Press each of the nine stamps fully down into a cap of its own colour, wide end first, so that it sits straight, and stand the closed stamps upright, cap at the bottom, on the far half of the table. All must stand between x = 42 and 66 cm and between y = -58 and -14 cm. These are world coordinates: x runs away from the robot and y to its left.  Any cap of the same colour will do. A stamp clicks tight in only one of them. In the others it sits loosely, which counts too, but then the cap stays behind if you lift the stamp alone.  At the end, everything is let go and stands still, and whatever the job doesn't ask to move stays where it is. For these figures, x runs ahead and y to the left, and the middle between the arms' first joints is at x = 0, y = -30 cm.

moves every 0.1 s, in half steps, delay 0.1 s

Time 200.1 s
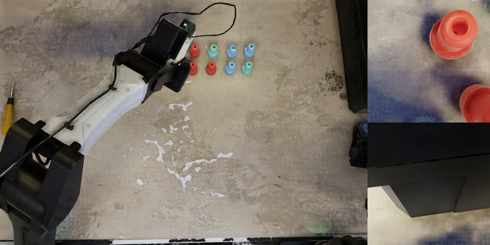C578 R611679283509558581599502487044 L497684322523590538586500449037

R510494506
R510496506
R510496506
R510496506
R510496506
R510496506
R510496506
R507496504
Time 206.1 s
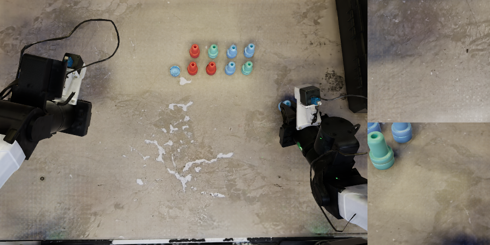C578 R563676297479557580597501525017 L445664289505595529598501480037

R500504497 L501502496
R500504497 L501502496
R500504497 L501502496
R500504497 L501502496
R500504497 L501502496
R500504497 L501502496
R500504497 L500502494
R500504497 L500502494
R500504497 L500502494
R501502498
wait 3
R501508498
R501514498
R501518498
R501516498
R502506501503500500522
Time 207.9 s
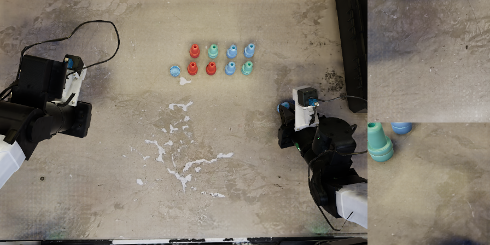C578 R563679297479558579597502525017 L445664288505596529598501480037

R502502501503500500522
R500500500501500498517
hold
hold
hold
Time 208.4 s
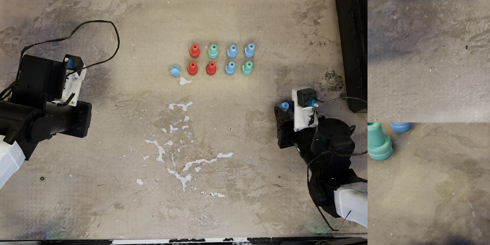C578 R563679297479557579597501524038 L445664288505596529598501480037

R503478487
R508458472
R512452468494496498500
R513464469484494494500
R512490471467490490500
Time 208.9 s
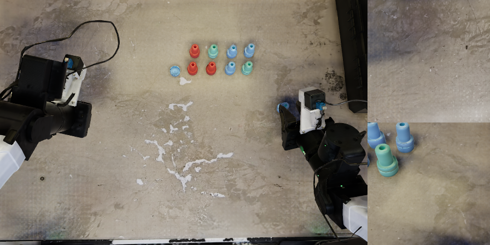C578 R563671295479553582597501524038 L445664288505596529598501480037

R512494473459486489500
R511486475458482488500
R510482472458480488500
R509482471456478487500
R510480469453476487500
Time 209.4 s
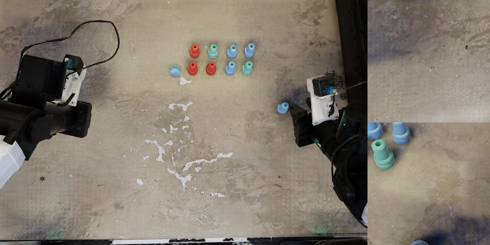C578 R567664295480567571596499529038 L445664288505596529598501480037

R502498473458478488500
R495520475461480490500
R490544468465484494500
R492542469476488498500
R490528478486492501500
